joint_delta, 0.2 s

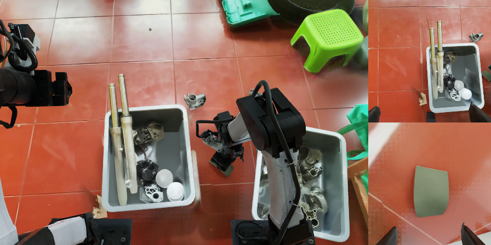R joints 19 135 53 -8 0 -30, 282 -152 75, 0 0 -100, 76 -65 0, 66. L joints 13 77 100 -84 7 10, 278 296 561, 49 -1 -87, 2 -100 2, 92. Camera -26 4 1056, 43 0 -90, 1 -100 1

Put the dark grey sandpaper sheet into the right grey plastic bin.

R499522506515499500501
